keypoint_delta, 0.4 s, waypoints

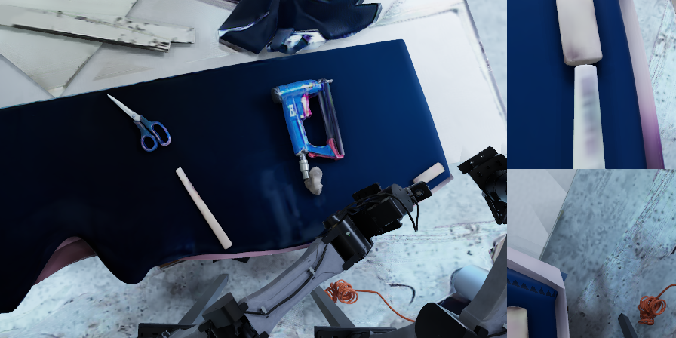R 466 705 83, 31 94 17, 54 -3 -84, 91. L 289 780 52, 63 72 29, 44 -2 -90, 15. Camera 931, -3 99 16, 100 3 0

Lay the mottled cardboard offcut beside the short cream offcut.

R501487493489500506499503502 L511512500492500514505500486
